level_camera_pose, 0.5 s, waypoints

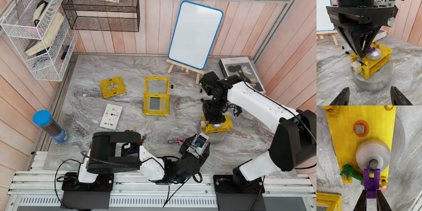R 235 718 385, 0 100 1, 12 1 -99, 11. L 194 720 294, 59 16 79, 80 0 -60, 56. Camera 839, 2 84 54, 100 -2 0
R559679346500600501512501401011 L548680324559516579580500440056

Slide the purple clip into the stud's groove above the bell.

R559680346500600501513501401000 L548680324559516579580500440057
